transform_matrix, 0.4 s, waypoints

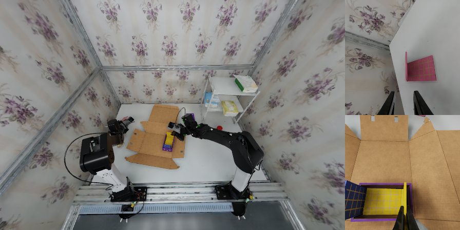R 341 48 100, 21 72 -66, 97 -23 6, 3. L 461 445 82, 88 20 -43, -27 -55 -79, 26. Camera -56 59 788, 64 -1 -77, -2 -100 1
right matrix: 0.102 0.972 0.211 0.341 0.655 -0.225 0.721 0.048 0.749 0.065 -0.660 0.100; gripper: 0.003
left matrix: 0.395 -0.266 0.879 0.461 -0.813 -0.546 0.200 0.445 0.427 -0.794 -0.432 0.082; gripper: 0.026

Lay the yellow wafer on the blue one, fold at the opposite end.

right matrix: 0.097 0.976 0.195 0.349 0.686 -0.207 0.697 0.051 0.721 0.066 -0.690 0.087; gripper: 0.000
left matrix: 0.393 -0.265 0.881 0.461 -0.814 -0.545 0.199 0.445 0.428 -0.795 -0.430 0.082
